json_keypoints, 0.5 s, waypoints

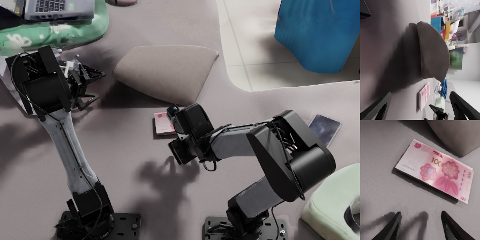R 249 -23 32, 58 26 -77, 56 -82 14, 66. L 420 252 85, 58 -74 -34, 7 -37 93, 93. Camera -373 -36 871, 65 3 -76, 4 -100 0
{"right": {"points": [179.1, -54.5, 124.8, 224.7, 11.5, 25.8, 272.5, -58.5, 38.2]}, "left": {"points": [351.1, 340.9, 125.5, 424.4, 231.0, 137.6, 416.4, 272.5, 32.5]}}

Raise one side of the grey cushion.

{"right": {"points": [169.1, -45.0, 107.9, 252.5, 19.2, 34.6, 274.5, -68.4, 38.7]}, "left": {"points": [350.7, 340.6, 124.9, 424.0, 230.5, 137.7, 415.9, 272.2, 31.5]}}
